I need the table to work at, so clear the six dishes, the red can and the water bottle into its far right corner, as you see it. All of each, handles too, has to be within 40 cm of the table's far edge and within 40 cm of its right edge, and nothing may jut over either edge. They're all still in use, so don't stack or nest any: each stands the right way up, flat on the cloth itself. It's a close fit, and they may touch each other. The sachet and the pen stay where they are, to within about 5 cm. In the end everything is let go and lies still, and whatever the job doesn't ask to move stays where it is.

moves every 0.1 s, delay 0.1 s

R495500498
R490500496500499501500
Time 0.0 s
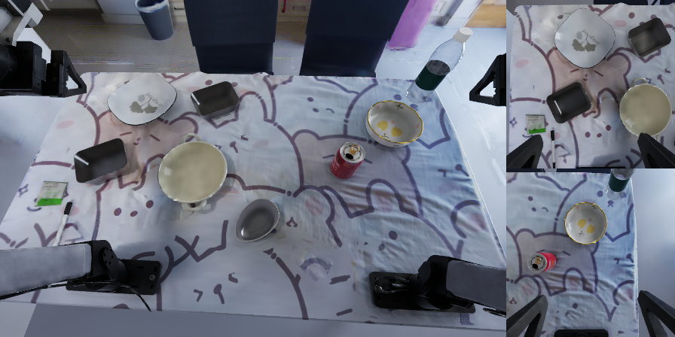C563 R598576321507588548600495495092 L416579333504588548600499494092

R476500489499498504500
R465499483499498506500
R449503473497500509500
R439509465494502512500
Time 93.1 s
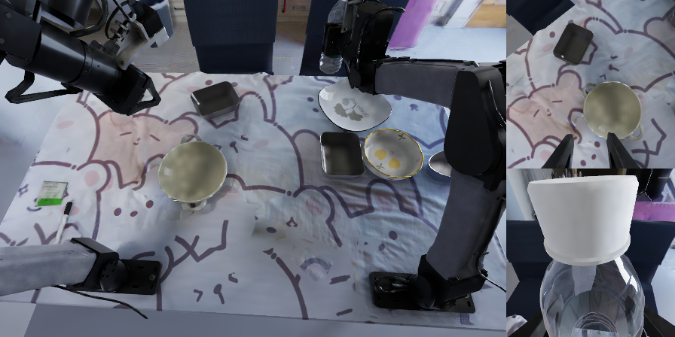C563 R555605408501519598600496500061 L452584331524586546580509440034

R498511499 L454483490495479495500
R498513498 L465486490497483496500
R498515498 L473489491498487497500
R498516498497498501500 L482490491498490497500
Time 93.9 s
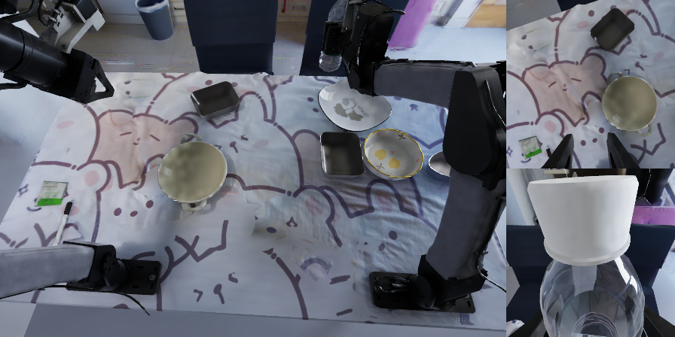C563 R555604408501516599600497500061 L434581333514587547594503466034

R498516498497499501500 L498491491
R498516498497499501500 L498491491
R498516498497499501500 L498491491
R499516498497499501500 L498491491
R499516498497499501500 L498491491
R499514498 L498492492
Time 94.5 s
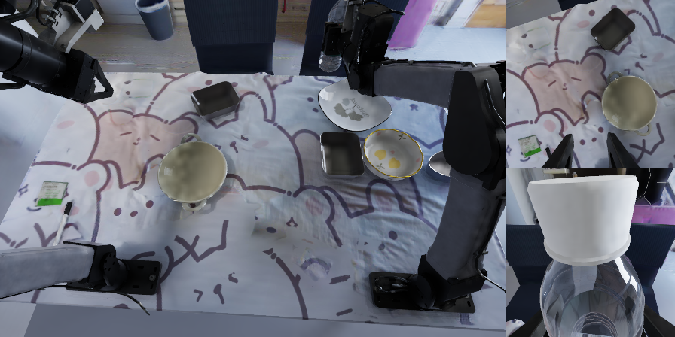C563 R555604408501516599600497500061 L434581333514587546594503466034

R498512499 L498494494
R498511499 L498495495
R499511499 L498495496
R499511499 L499495497
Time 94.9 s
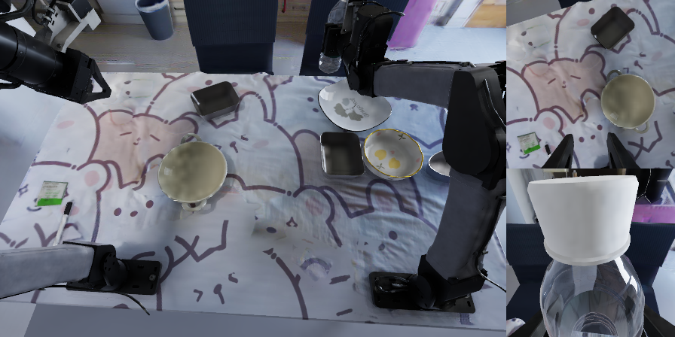C563 R555605408501517599600497500061 L434580332514588546594502467034

R499511499 L499495498
R498511499 L499496498
R499511499 L499496498
R499510499 L499496498
R499509499 L499496498
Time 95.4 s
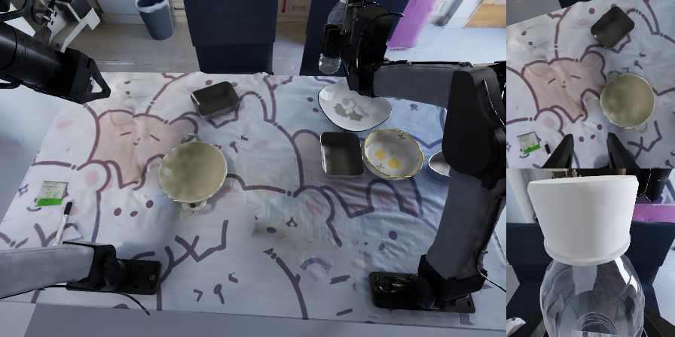C563 R555605408501517599600497500061 L434580331514588546594502467034

R498508499 L499496498
R498508499 L499496498
R499507499 L499497498
R499507499
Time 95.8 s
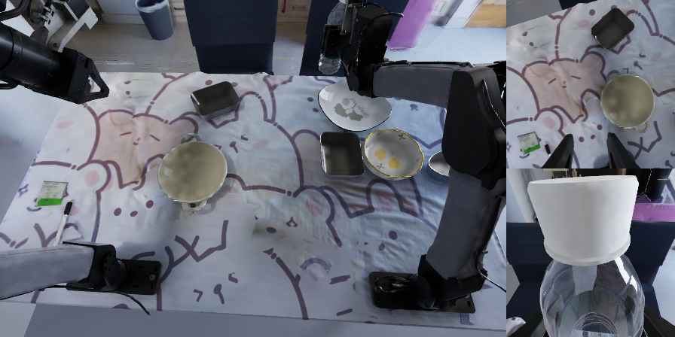C563 R555606408501517598600497500061 L434579331514587547595502467034

R499506499
R498505499
R499505499
R499504500
